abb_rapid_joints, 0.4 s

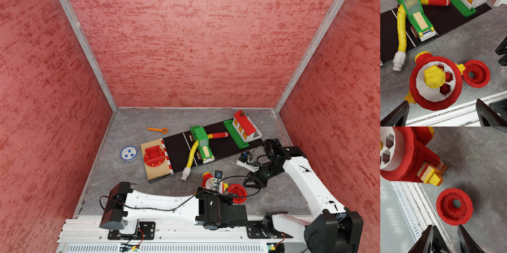R joints 4 69 56 -80 -34 -49, 160 -198 150, -8 55 -83, 77 -50 -40, 31. L joints -91 97 86 -65 -42 -74, 104 -50 195, 66 -20 -72, -23 -97 6, 83. Camera -119 58 886, 63 -1 -78, -1 -100 1
T_ROB_R: MoveAbsJ [4.1,69.1,56.3,-80.2,-33.9,-48.9], vmax, fine, tool0;
T_ROB_R: g_MoveTo 31.4;
T_ROB_L: MoveAbsJ [-91.1,96.8,86.1,-65.4,-42.2,-74.1], vmax, fine, tool0;
T_ROB_L: g_MoveTo 83.2;

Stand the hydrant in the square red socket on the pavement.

T_ROB_R: MoveAbsJ [9.0,70.5,58.4,-80.8,-20.6,-23.5], vmax, fine, tool0;
T_ROB_R: g_MoveTo 30.7;
T_ROB_L: MoveAbsJ [-91.0,101.4,90.9,-72.7,-44.6,-80.2], vmax, fine, tool0;
T_ROB_L: g_MoveTo 83.4;
